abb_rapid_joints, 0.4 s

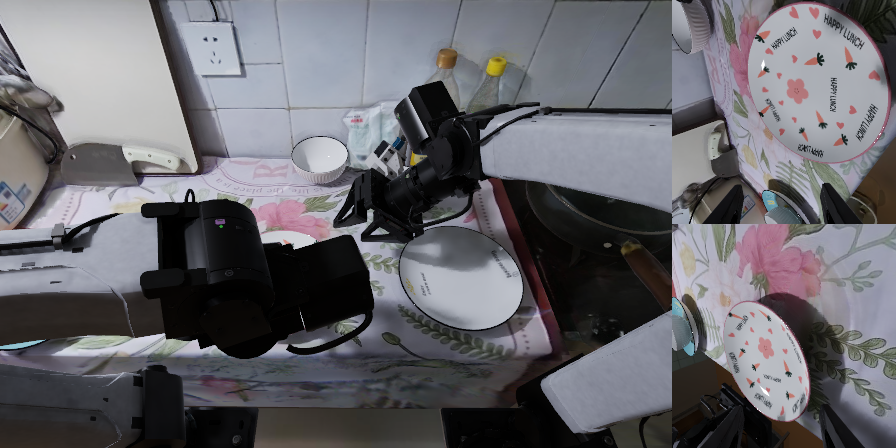R joints 24 86 55 -35 -34 32, 264 -8 111, 8 65 -75, 2 -76 -65, 54. L joints -71 61 46 -72 -41 11, 156 117 138, 64 17 -75, -75 -7 -66, 54. Camera -88 14 544, 64 1 -77, 0 -100 -1
T_ROB_R: MoveAbsJ [24.1,85.6,55.4,-35.4,-34.1,31.8], vmax, fine, tool0;
T_ROB_R: g_MoveTo 53.5;
T_ROB_L: MoveAbsJ [-71.2,61.3,45.8,-71.7,-41.4,11.4], vmax, fine, tool0;
T_ROB_L: g_MoveTo 54.1;

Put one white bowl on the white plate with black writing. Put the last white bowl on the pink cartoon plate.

T_ROB_R: MoveAbsJ [21.3,84.8,59.3,-43.8,-26.3,41.0], vmax, fine, tool0;
T_ROB_R: g_MoveTo 54.5;
T_ROB_L: MoveAbsJ [-47.6,60.7,47.7,-57.3,-28.4,51.4], vmax, fine, tool0;
T_ROB_L: g_MoveTo 53.7;
